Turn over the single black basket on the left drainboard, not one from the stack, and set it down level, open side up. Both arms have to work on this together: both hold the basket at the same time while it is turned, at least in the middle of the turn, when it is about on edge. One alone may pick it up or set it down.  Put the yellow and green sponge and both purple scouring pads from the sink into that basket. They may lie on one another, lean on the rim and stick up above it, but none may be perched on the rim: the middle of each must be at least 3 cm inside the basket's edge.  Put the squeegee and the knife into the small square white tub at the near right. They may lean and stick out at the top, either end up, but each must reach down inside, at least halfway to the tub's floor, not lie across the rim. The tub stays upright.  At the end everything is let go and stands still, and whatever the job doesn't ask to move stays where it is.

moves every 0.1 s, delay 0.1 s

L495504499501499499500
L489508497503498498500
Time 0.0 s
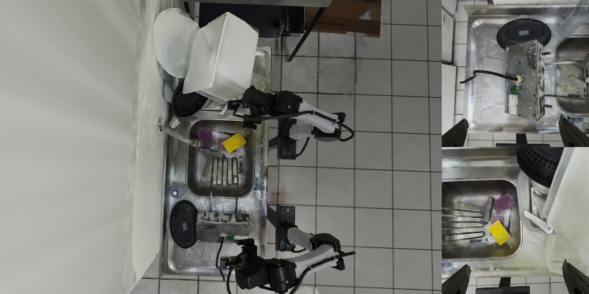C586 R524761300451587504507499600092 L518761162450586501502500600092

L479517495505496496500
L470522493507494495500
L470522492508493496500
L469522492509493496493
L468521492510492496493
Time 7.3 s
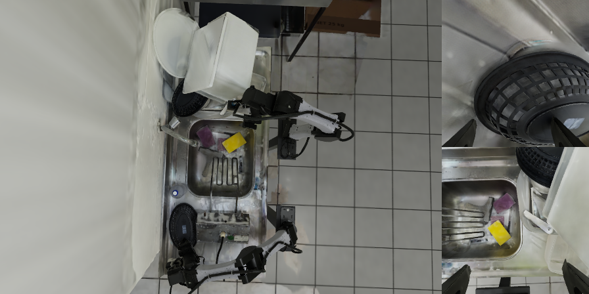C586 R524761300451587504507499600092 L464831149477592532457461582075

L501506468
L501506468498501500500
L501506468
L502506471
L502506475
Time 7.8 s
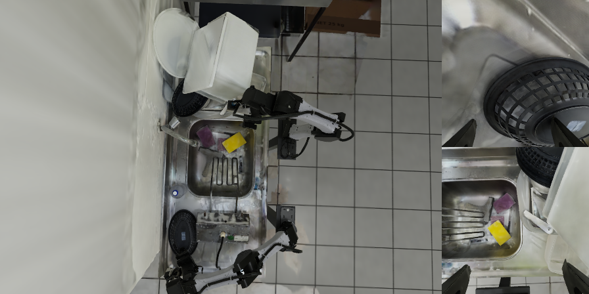C586 R524761300451587504507499600092 L462831137476592531457461582075

L501500483498500501500
L501494490497499502500
L501480492496497504500
L502468493496496505500
L504462503490501504505
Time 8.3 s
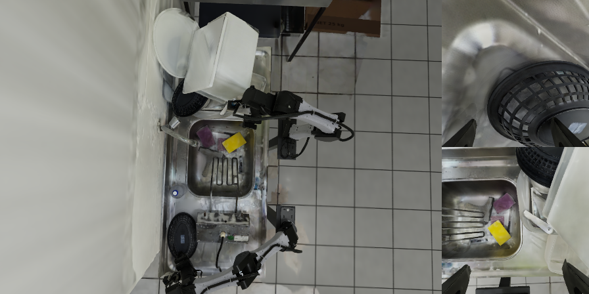C586 R524761300451587504507499600092 L460831134474592530458461582075

L503459513485505503505
L503466523480510501505
L502476534477513499500
L503484536476515498500
L505486530475515497500
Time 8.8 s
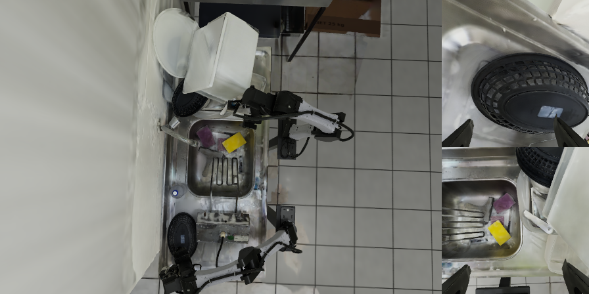C586 R524761300451587504507499600092 L459821143474595517467475591081

L505485525474514498505
L506484523473514498505
L505485524473514498500
L504486524473515499500
L505488521474514499500
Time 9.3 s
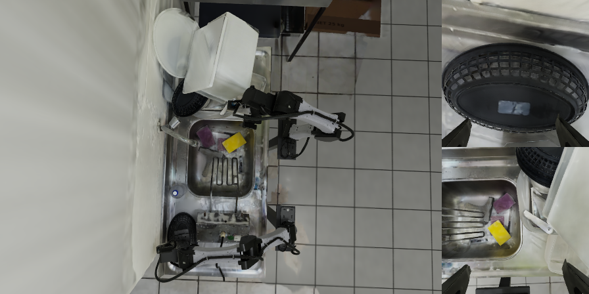C586 R524761300451587504507499600092 L458821159479598495488503599086

L505488517476512499500
L504487510479509499500
L504488506482508500506
L503489503485506500506
L503491502487505499500
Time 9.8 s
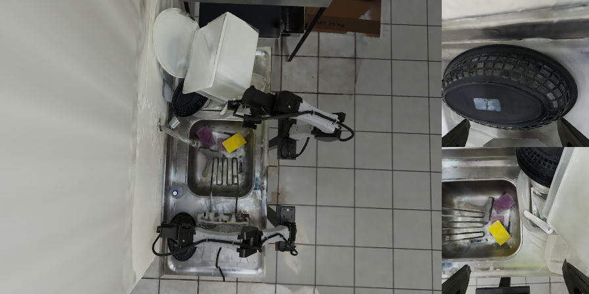C586 R524761300451587504507499600092 L458821169479595476504525597090

L503492502488505499500
L502493503489504499500
L502495501491504499500
L501497501491503499500
L502500502491504499500
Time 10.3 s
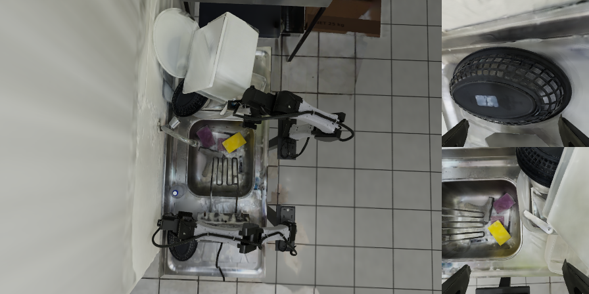C586 R524761300451587504507499600092 L458819172477592469509534594091

L502500501492503498500
L502501500493502498500
L502502497494501498500
L503501495495501499500
L503500496496501499500
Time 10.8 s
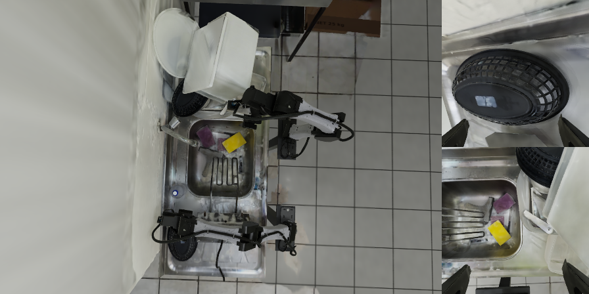C586 R524761300451587504507499600092 L458819173477591466512537592091

L503500496496501498500
L503500497496501499500
L503501498
L502501499
L501500500
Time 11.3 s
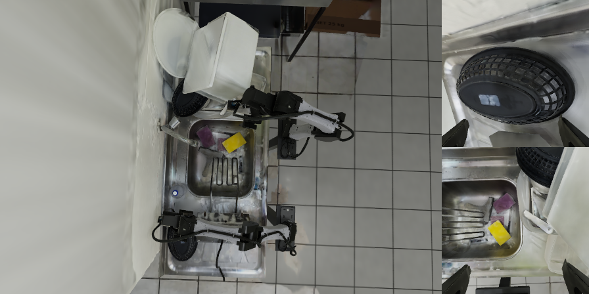C586 R524761300451587504507499600092 L458819172477590463513541590091

hold
hold
hold
L501505504501499500500
L501510507
L502519512501498500500
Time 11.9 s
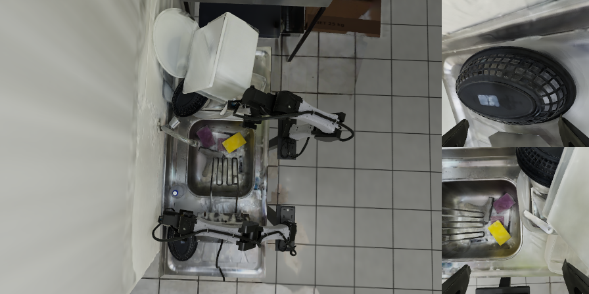C586 R524761300451587504507499600092 L458820173477590462514541590091

L502527514501496500500
L503527506501496500500
L502527497500496499500
L504524487500497498500
L503519483500497499500
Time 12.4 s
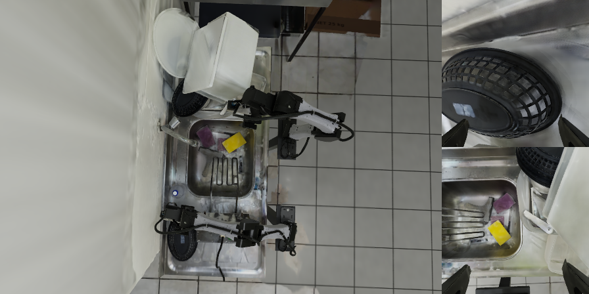C586 R524761300451587504507499600092 L459828177476590463513541590091

L505517478500497498500
L503511473
L503508467500497498500
L505509463500497496500
L506509462501498495500
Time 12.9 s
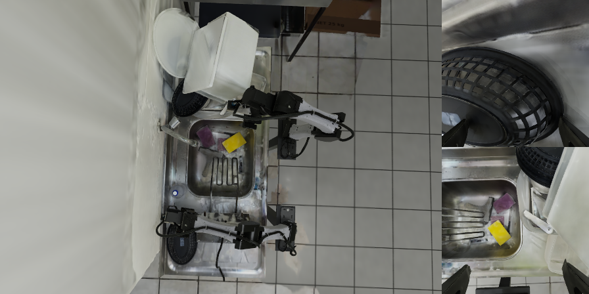C586 R524761300451587504507499600092 L458831172475589462511542590091

L505509464501498495500
L506509472501499496500
L505509477502499496500
L505509479502499496500
L505509479502498496500
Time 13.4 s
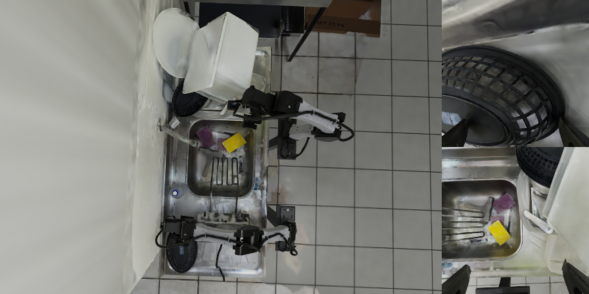C586 R524761300451587504507499600092 L458831163477589461511543590091

L505509479502498496500
L504509484502498496500
L504509486502499496500
L503509486502499497500
L503509484502499497500
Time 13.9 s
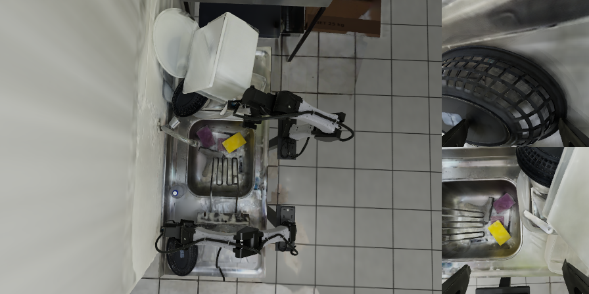C586 R524761300451587504507499600092 L458831158478589460512543590091

L503509482502498497500
L503509485503498497500
L503509489503498497500
L502509492503498497500
L502509493503498498500
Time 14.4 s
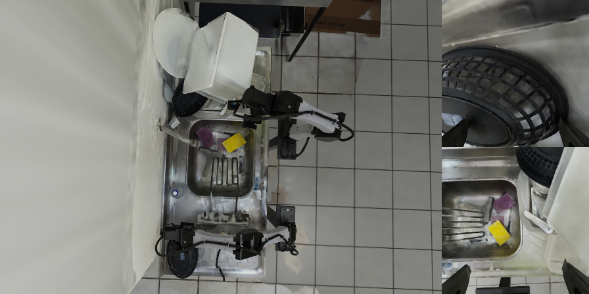C586 R524761300451587504507499600092 L459831155479589460512543590091

L502509493502498498500
L502509493502498498500
L502509494502499498500
L502508495502499498500
L502508498
L502508500
L502508501
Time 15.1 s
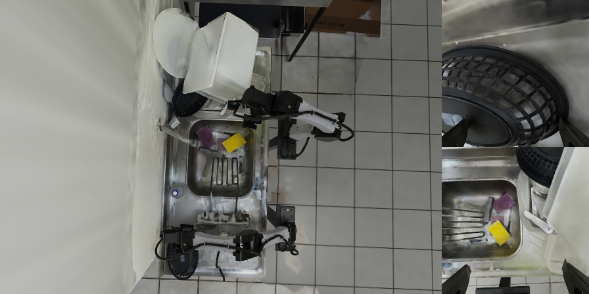C586 R524761300451587504507499600092 L459831153480590461510542590091

L502507501
L502507496501500497500
L502507490500499496500
L502507483500499496500
L502507478500499497500
L502507476
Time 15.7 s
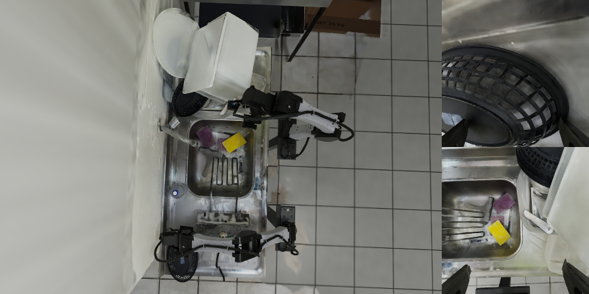C586 R524761300451587504507499600092 L459831150482590460511542590091

L502506476
L501506477502501499500
L499506478502502501500
L499506480502503501500
L501507481502503501500
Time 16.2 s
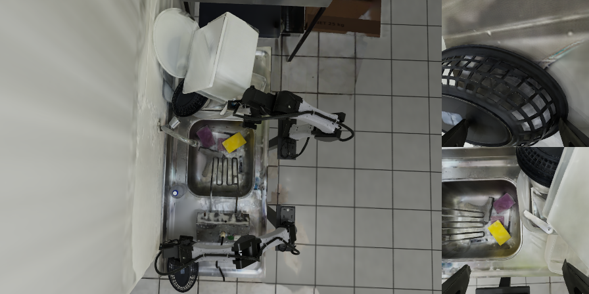C586 R524761300451587504507499600092 L459831138483590459509543590091

L502500493503503499500
L502492503503502498500
L503478507505502501500
L499464506506501505500
L500452496511501511500
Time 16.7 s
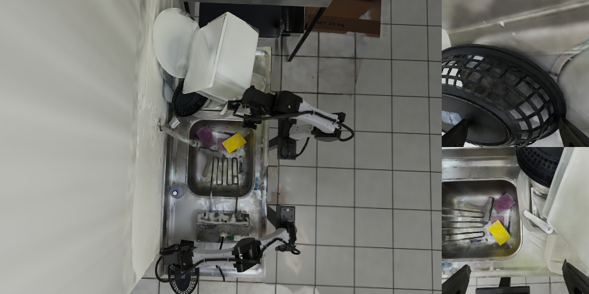C586 R524761300451587504507499600092 L461831135485591462512540591092

L501441486516500517500
L502438476517500520500
L503443476515501520500
L502455484513503517500
L501467494512504513500
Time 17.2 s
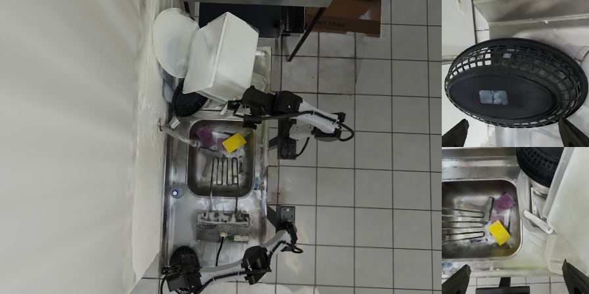C586 R524761300451587504507499600092 L464820124474594478502523597092

L499471498509505512500
L498470498507504512500
L499469498505503511500
L498466499503503511500
L497466500502503511500
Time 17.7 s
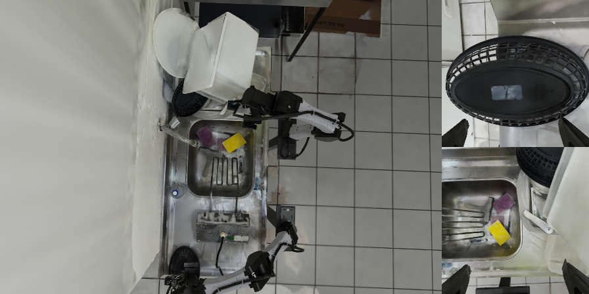C586 R524761300451587504507499600092 L466820119468594491501510600092

L497466500501503510500
L498467499501502510500
L498467497501502510500
L497467500500502509500
L496467502499502509500
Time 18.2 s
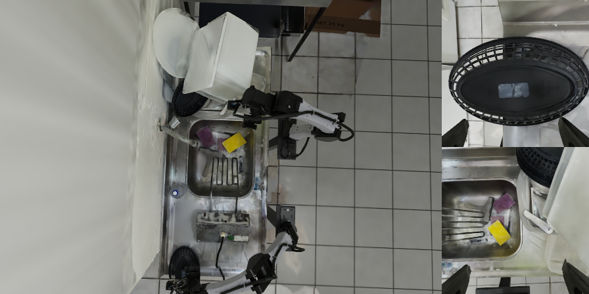C586 R524761300451587504507499600092 L467819116465594496501505600092

L495467505498502508500
L495467505497502508500
L495467504497502508500
L495467504497502508500
L496471504497502507500
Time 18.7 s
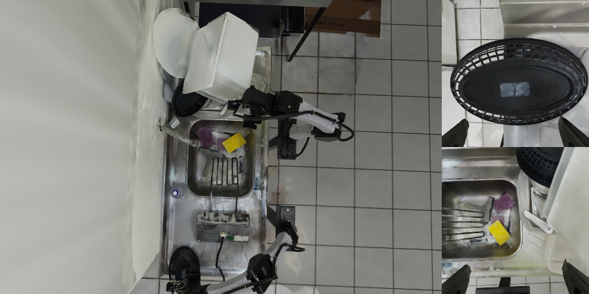C586 R524761300451587504507499600092 L466817116463593497501504600092

L497480504498501505500
L499493504
L500503504
L500506503
L500503501
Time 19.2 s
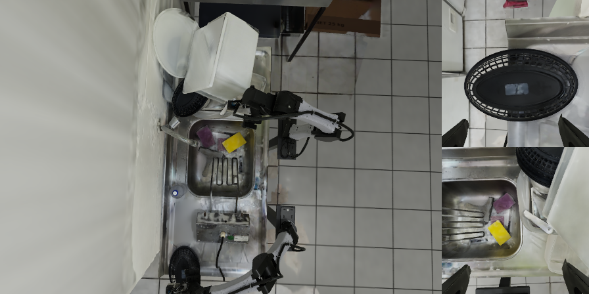C586 R524761300451587504507499600092 L466810116457590495502506600092

L500503500
L500503500
L500502500
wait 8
L500500498499502500500
L501500497498504501500
L503497493495509503500
L505495491492514505500
L509489487489519506500
L512480481487521509500
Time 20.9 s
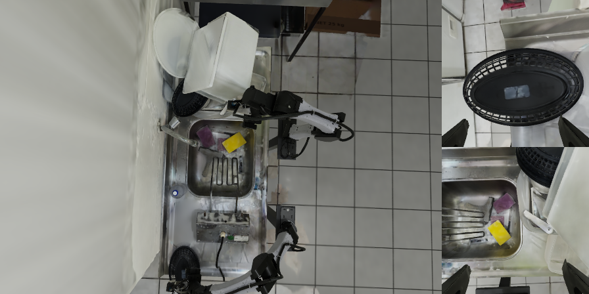C586 R524761300451587504507499600092 L466813115455589495513512598092

L512476479486523510500
L512477481486524510500
L511481484486525509500
L511482486486526509500
L511482486485526510500
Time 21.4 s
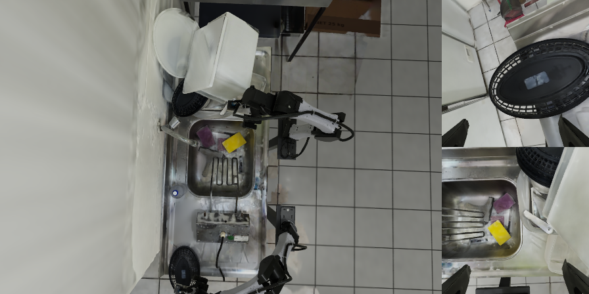C586 R524761300451587504507499600092 L469809107444583495534528590092

L511482485485525511500
L512484486484523513500
L512487487484522515500
L514492490484519516500
L515496492484516517500
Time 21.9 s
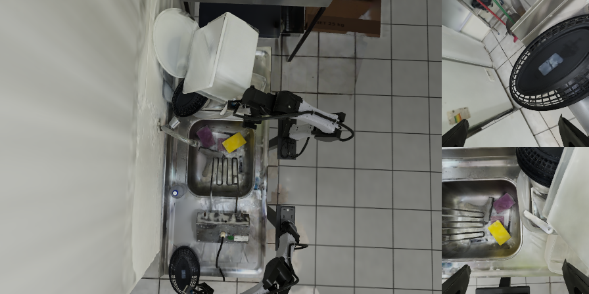C586 R524761300451587504507499600092 L472806100430572496549551570092

L516499494485514518500
L516501494486513518500
L517502494487513518500
L517503495488512517500
L515505497489514518500
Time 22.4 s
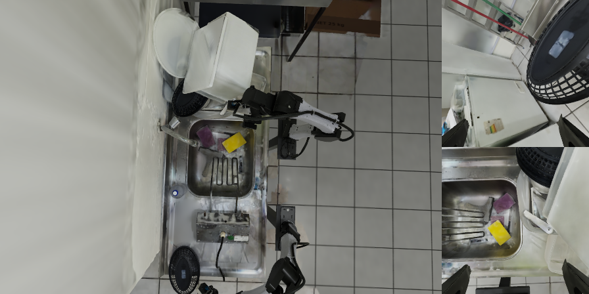C586 R524761300451587504507499600092 L477809093412547494539580546092

L512508498490515517500
L509519501494519515500
L507533504498521511500
L504538508500524509500
L501533509500525510500
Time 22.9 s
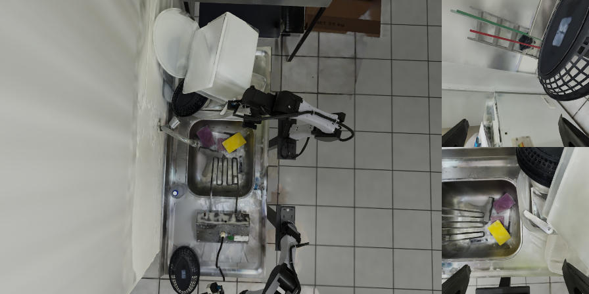C586 R524761300451587504507499600092 L479812091404527506527592529092

L497522506498525512500
L496514504497523512500
L498510503497520510500
L500508502497517509500
L501507500498514508500
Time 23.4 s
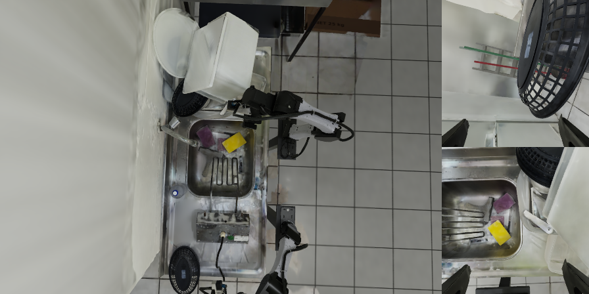C586 R524761300451587504507499600092 L476822094407514534522596519092

L502509499499511506500
L502511498500510505500
L503509497500508504500
L503509497500507504500
L503509497500507504500
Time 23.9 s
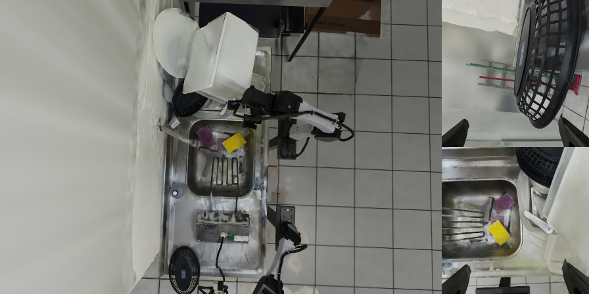C586 R524761300451587504507499600092 L476824095411509544518597516092

L503508496500505502500
L503506495500503501500
L503503494
L503503494
L503504494
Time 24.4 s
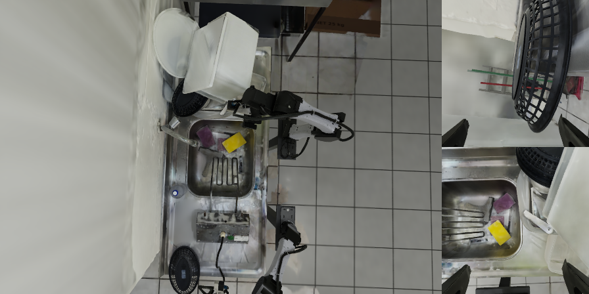C586 R524761300451587504507499600092 L476825096413507548516598514092

L503505494
L503504494
L502504497
hold
hold
